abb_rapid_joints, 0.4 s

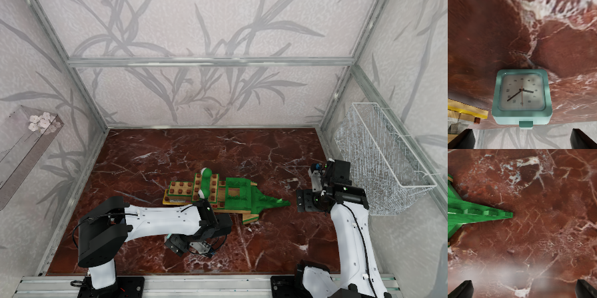R joints -14 59 52 -59 -5 -13, 229 -347 171, 42 -1 -91, 0 -100 1, 84. L joints -68 107 71 -76 -25 47, 157 100 79, 27 47 -84, -86 50 0, 82. Camera -130 -57 876, 64 0 -77, 0 -100 -1
T_ROB_R: MoveAbsJ [-14.2,58.7,51.9,-58.8,-5.1,-12.9], vmax, fine, tool0;
T_ROB_R: g_MoveTo 84.3;
T_ROB_L: MoveAbsJ [-68.3,107.2,71.2,-75.7,-25.1,46.7], vmax, fine, tool0;
T_ROB_L: g_MoveTo 81.9;

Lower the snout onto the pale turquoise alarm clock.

T_ROB_R: g_MoveTo 83.3;
T_ROB_L: MoveAbsJ [-67.2,107.7,68.2,-71.6,-25.4,47.9], vmax, fine, tool0;
T_ROB_L: g_MoveTo 81.6;
